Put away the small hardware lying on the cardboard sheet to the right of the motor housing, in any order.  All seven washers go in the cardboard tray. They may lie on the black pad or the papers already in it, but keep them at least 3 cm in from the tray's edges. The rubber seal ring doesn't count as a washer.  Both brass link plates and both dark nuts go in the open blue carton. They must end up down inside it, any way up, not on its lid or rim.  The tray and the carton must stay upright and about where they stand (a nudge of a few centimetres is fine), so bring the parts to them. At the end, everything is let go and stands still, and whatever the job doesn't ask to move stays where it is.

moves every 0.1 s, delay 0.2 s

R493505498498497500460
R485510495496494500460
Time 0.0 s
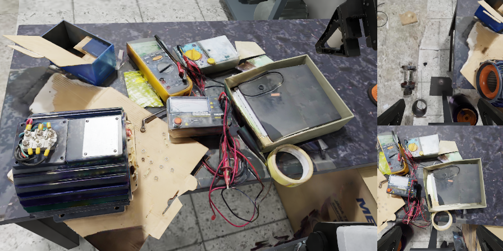C558 R568565330487588546597500526095 L403565287489588545597500524095

R469517499500489500473
R457521503505486500495
R453522501512486502500
R455516498519488504500
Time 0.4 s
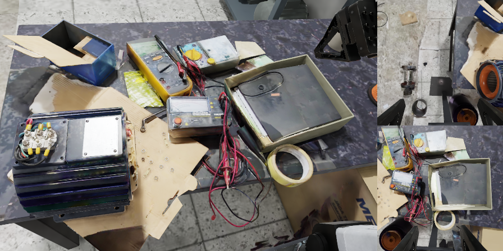C558 R560571328483590541593501537051 L403565287489588545597500524095

R460510497523491507500
R463505499524493509500
R465503502524495512500
R466503503523496513500
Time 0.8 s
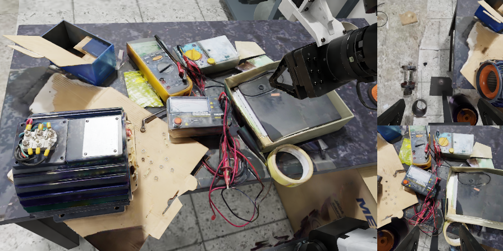C558 R546580322472583549586498552051 L403565287489588545597500524095

R467503503522497515500
R467500503522497516500
R468499503521497518500
R468498502520497519500
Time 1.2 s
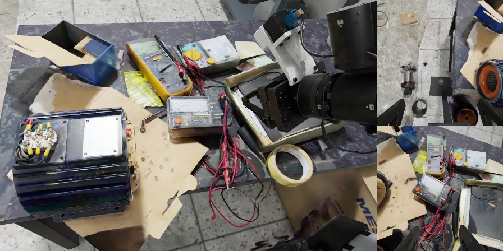C558 R537587319460571559581497558051 L403565287489588545597500524095

R468498501518498519500
R468499500516498520500
R468500499513498519500
R469502498511498519500
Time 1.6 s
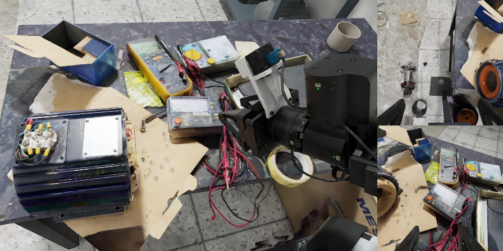C558 R529594316449558563577499563051 L403565287489588545597500524095

R467506495509497517500
R467510492506496516500
R468524487501494507500
R469538482495493498500
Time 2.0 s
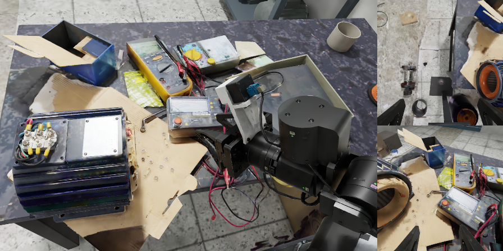C558 R518603311438547562572504569051 L403565287489588545597500524095

R472537483494493493500
R476530486494494492500
R482516493497496495500
R484503498500498499500
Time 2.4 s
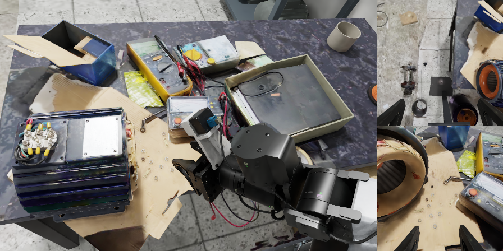C558 R511621303439562549564503576051 L403565287489588545597500524095

R485491503502499503500
R486485505503500505500
R488483506503501506500
R489484506503501505500
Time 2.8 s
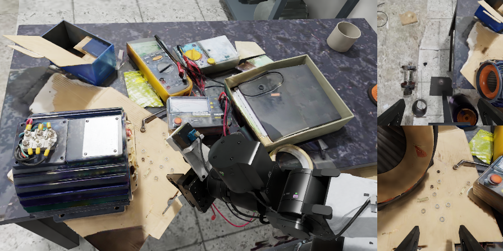C558 R509625301441566546562502578051 L403565287489588545597500524095

R490485505503501505500
R490485505503501505500
R490486505502501505500
R491486505502501505500
R491486505502501505500
R491486505502501505500
R491486505502501505500
R491486505502501505500
R492487505502501504500
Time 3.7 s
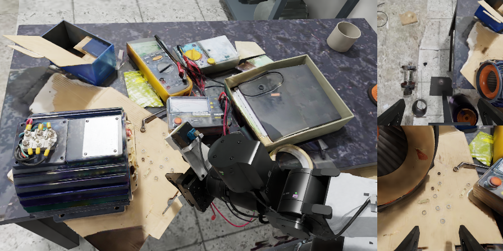C558 R509625301440566546562502578051 L403565287489588545597500524095

R494491504502501503500
R497496502
hold
hold
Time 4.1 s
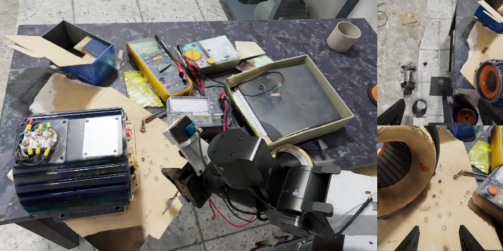C558 R507621303438563547563503578051 L403565287489588545597500524095

hold
hold
R499500500502498502470
R498499500504496504470
R502504499505494504484
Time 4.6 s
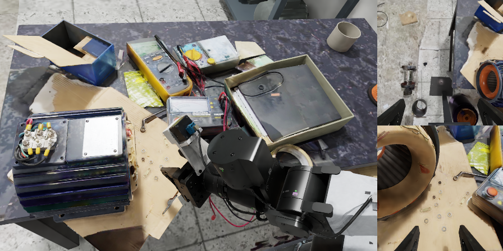C558 R506621303438562548563503578038 L403565287489588545597500524095

R507513496506493503500
R511520495504493500500
R510521496503494499500
R507520498501495497500
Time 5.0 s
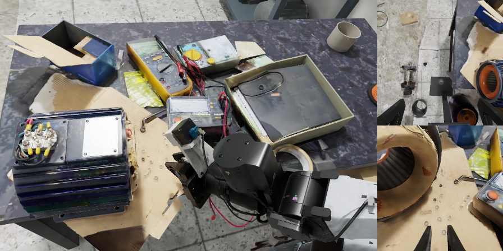C558 R507622303434557549560502580022 L403565287489588545597500524095

R507521497499496495500
R506515497499497496500
R506511496499498497500
R506508496
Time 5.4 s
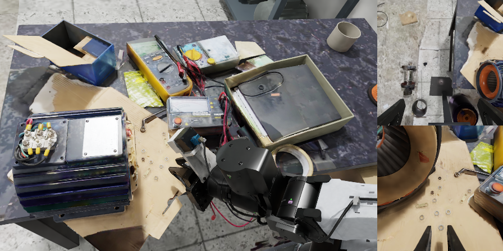C558 R508627303434559547558500581022 L403565287489588545597500524095

R506509496
R506509496499498498500
R506509496499498498500
R506509496499498498500
R507510496499498497500
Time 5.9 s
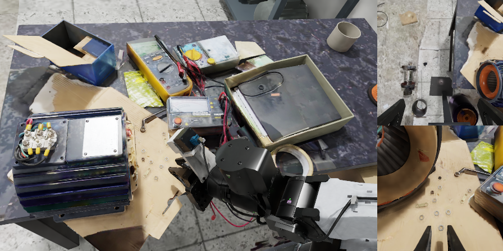C558 R508627303434558548558500581022 L403565287489588545597500524095

R507510496499498497500
R507510496499498497500
R507511496499498497500
R507510496499498497500
R507511496499498497500
R507510496499498497500
R507510496498498497500
R507510495498498497500
R507510495499498497500
R507510495499498497500
R507511495499498497500
R507511495499498497500
R507510495499498497500
R507511495498498497500
R507510495498498497500
R507510495499498497500
R507510496499498497500
R507516497497499495500
R507521499496499493500
R504523501495499492500
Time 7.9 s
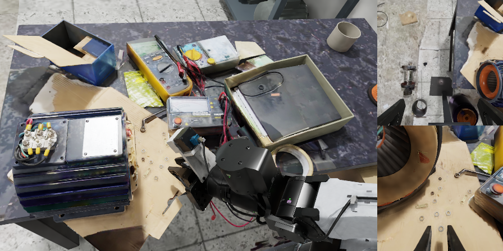C558 R508627303434558547558500581022 L403565287489588545597500524095

R499518503496499493500
R496513502497499495500
R496513501497498495500
R503516497496498494500
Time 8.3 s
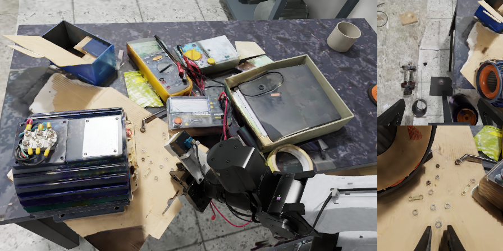C558 R508634304439565545559499581022 L403565287489588545597500524095

R509519494495498493500
R512519492495498492486
R513519492495498492486
R513519492495498492493
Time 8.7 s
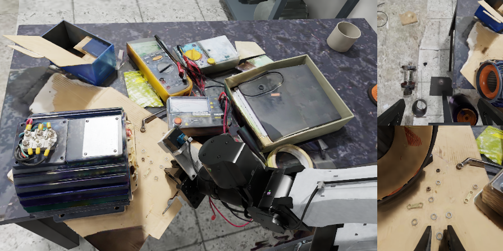C558 R506634305439565545559499581018 L403565287489588545597500524095

R513519492495498492500
R513519492495499492500
R513519492496499492500
R508507495498499496500
R502495499500499500500
R506491497501499502500
R510486494503498504500
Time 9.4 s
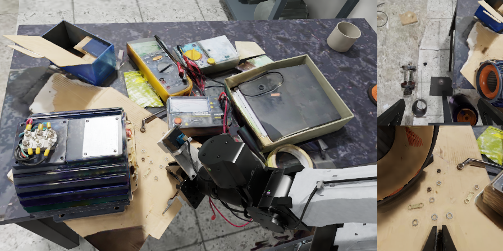C558 R506634305439565545558499581009 L403565287489588545597500524095

R513488492503498505500
R517497489502498503500
R515506490
R511508493
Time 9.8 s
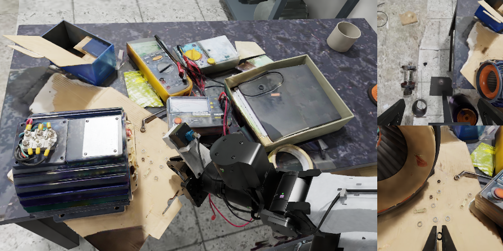C558 R507627304434557548558500581008 L403565287489588545597500524095

R507508495499498497500
R507509495499498497500
R507509495499498497500
R507509495499498497500
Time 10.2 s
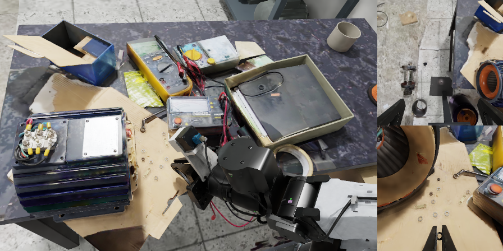C558 R508626303433557548558500581008 L403565287489588545597500524095

R507509495499498497500
R507509495499498497500
R506507496499499497500
R504505497
R503503498
R502502499
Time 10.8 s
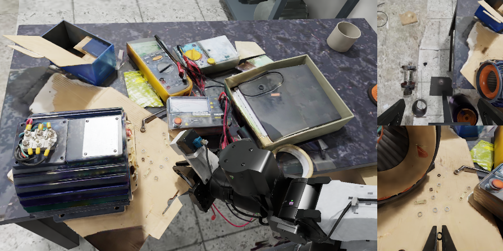C558 R509628303434558547558499582008 L403565287489589545597500524095

R502502499
R502502499
R502502499
R502502499
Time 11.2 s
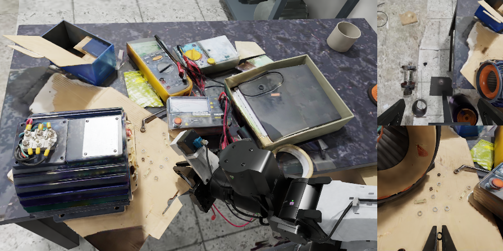C558 R509628302434559547558499582008 L403565287489589545597500524095

R501502499
R501502499
R501502499
R501502499
R501502499
R501502499
R501502499
R501502499
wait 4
R498492503501500503500
R496484505502501505500
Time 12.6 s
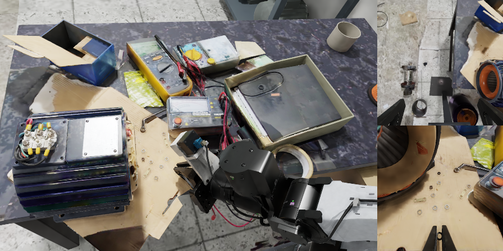C558 R510629302434559547558499582009 L403565287489589545597500524095

R496466515506503510500
R497452524509505514500
R515447540511512515500
R529447551511518515500
R545456558510522511500
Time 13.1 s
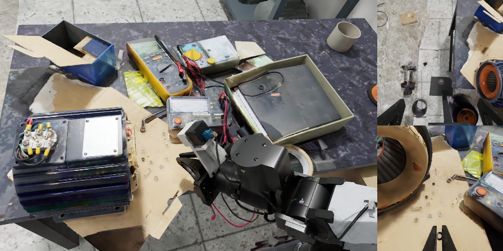C558 R512619308432549555563500578009 L403565287489589545597500524095

R553466557508523507500
R558476554505523503500
R560479552504523502500
R563480551502523501500
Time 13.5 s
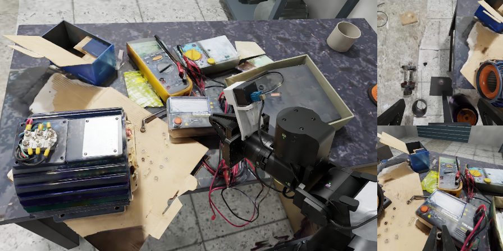C558 R531610327449539577584501555009 L403565287489589545597500524095

R566483551501524500500
R567485551499524499500
R567488550498523499500
R566495550496521499500
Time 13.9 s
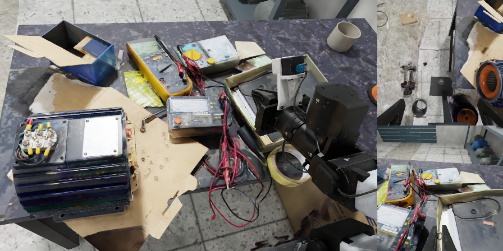C558 R556608343476541588596501526009 L403565287489589545597500524095

R566502550495520500500
R556517545491516500500
R546528540490512501500
R531530531491508501500
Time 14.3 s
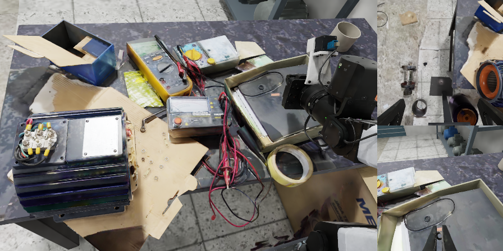C558 R576611356496548587600501503009 L403565287489589545597500524095

R523531525491505501500
R514520519495503501500
R511512518498502501500
R506502513
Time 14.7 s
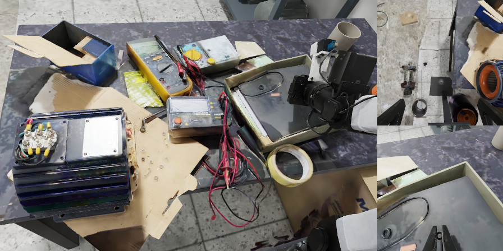C558 R587626363504562578600502493009 L403565287489589545597500524095

R504497512
R503492511503500500500
R503492511503500500500
R503492511503500500513
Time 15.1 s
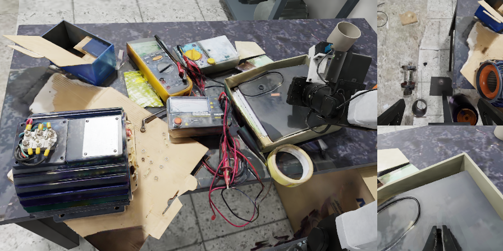C558 R588629364505564577600503492009 L403565287489589545597500524095

R502493510503500500513
R502494509502500500509
R502494509
R502494509
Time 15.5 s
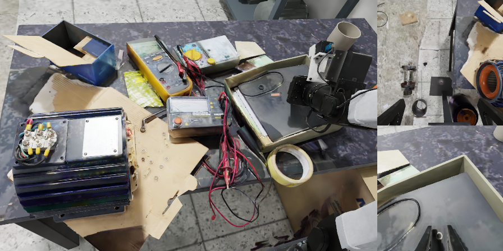C558 R588628364505564577600503492021 L403565287489589545597500524095

R502494509
R502494509
R502495507
R501499503
hold
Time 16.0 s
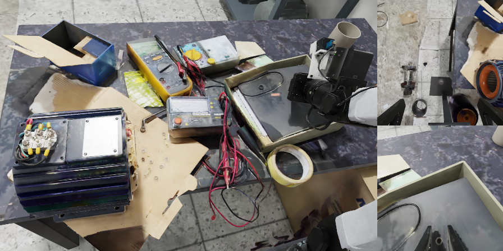C558 R588626366505562578600502492021 L403565287489589545597500524095

hold
hold
hold
hold
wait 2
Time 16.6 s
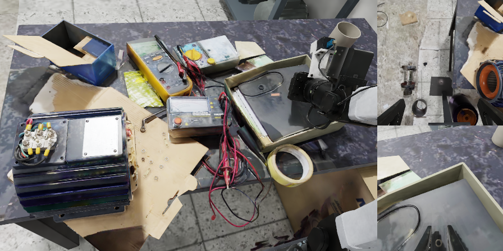C558 R588627366505562578600502492021 L403565287489589545597500524095

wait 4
R497491498503499500500
R494483495505499499500
R484464487511496499500
R474446479516494498500
R454443466518488498500
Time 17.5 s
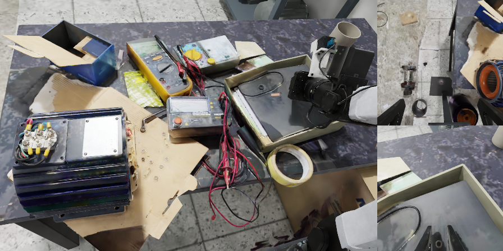C558 R588624366505560580600503492021 L403565287489589545597500524095

R438449459518483499500
R427473450513478500500
R424491447509476500500
R423499448509474501500
